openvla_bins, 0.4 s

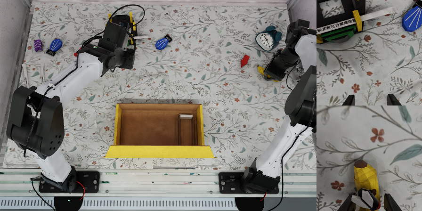R 435 -122 935, -1 31 95, -57 78 -26, 38. L -117 -178 876, 18 -21 96, 97 21 -13, 36. Camera 867, 1 -31 -95

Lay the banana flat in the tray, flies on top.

128 127 128 127 127 127 91 128 128 128 128 128 128 100
